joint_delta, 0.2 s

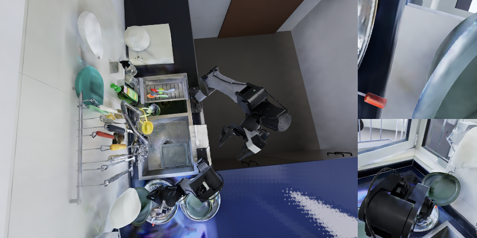R joints 123 96 135 -71 72 20, -36 124 517, 66 73 -19, 75 -62 22, 92. L joints 32 92 23 55 25 -98, 366 382 131, 96 11 -25, 21 26 94, 14. Camera 154 74 1065, -1 -16 -99, -100 9 0

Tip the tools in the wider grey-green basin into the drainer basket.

R500500500500500500499 L515549505552542504486
